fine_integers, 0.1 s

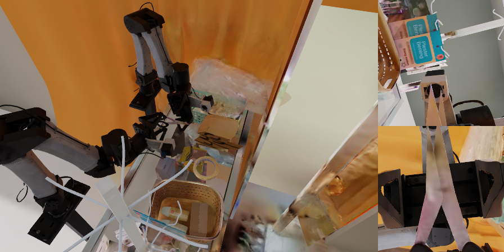R 234 28 195, 28 96 1, 14 -3 -99, 70. L 291 46 213, 30 -95 7, -25 -1 97, 81. Camera 519 -435 820, -24 60 -77, 93 37 0
23378,2772,19478,-15665,1124,-3390,7035,29134,4575,21329,15159,502,4403,8144

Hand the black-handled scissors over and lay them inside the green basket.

23278,2754,20009,-15460,1004,-3518,2964,29149,4458,21180,15163,530,4438,8180
